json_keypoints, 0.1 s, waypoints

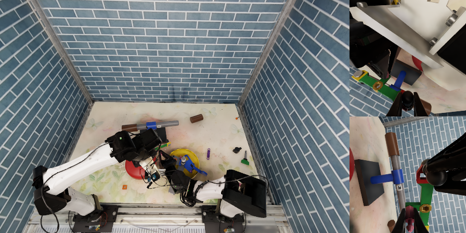R 229 -3 187, 87 49 -1, 9 -13 99, 10. L 199 48 228, 35 -15 -93, -47 83 -31, 15. Camera -108 -59 899, 63 -1 -78, 0 -100 2
{"right": {"points": [124.7, -61.4, 188.5, 228.0, -0.7, 172.2, 230.6, -4.6, 201.8]}, "left": {"points": [157.5, 66.2, 339.3, 191.2, 62.7, 222.9, 207.4, 34.0, 233.6]}}

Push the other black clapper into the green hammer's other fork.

{"right": {"points": [124.9, -60.1, 189.6, 227.7, 1.7, 179.4, 229.4, -1.1, 199.2]}, "left": {"points": [160.4, 60.6, 339.6, 197.8, 49.2, 225.7, 206.8, 32.5, 232.1]}}
